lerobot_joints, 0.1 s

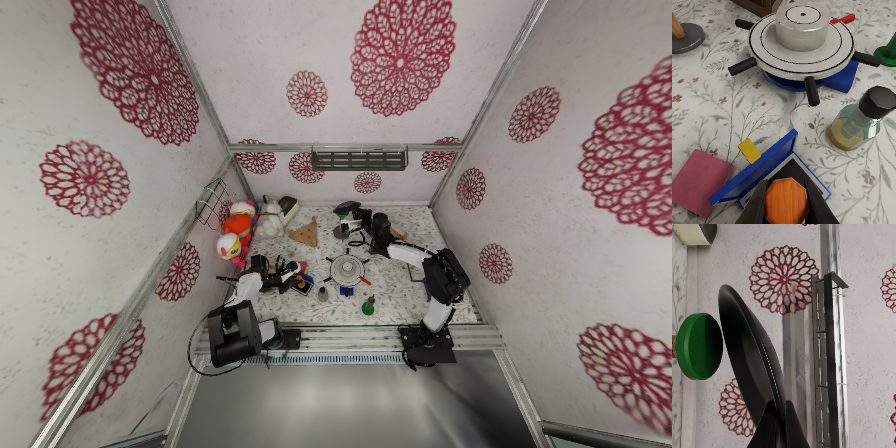R joints 28 105 66 37 -1 -88, 482 -30 268, 86 50 -1, 2 -1 100, 5. L joints 16 72 33 -43 54 79, 221 224 96, 30 -77 -57, -93 -36 0, 25. Camera -129 58 897, 64 0 -77, -1 -100 -1
{"right_j1.pos": 28.5, "right_j2.pos": 104.9, "right_j3.pos": 65.9, "right_j4.pos": 37.4, "right_j5.pos": -1.2, "right_j6.pos": -87.9, "right_grip.pos": 5, "left_j1.pos": 15.6, "left_j2.pos": 72.0, "left_j3.pos": 32.9, "left_j4.pos": -42.6, "left_j5.pos": 54.2, "left_j6.pos": 79.1, "left_grip.pos": 27}

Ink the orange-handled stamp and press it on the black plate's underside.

{"right_j1.pos": 29.8, "right_j2.pos": 110.3, "right_j3.pos": 65.3, "right_j4.pos": 52.5, "right_j5.pos": 0.7, "right_j6.pos": -89.4, "right_grip.pos": 0, "left_j1.pos": 15.6, "left_j2.pos": 72.1, "left_j3.pos": 32.9, "left_j4.pos": -42.6, "left_j5.pos": 54.2, "left_j6.pos": 79.1, "left_grip.pos": 13}
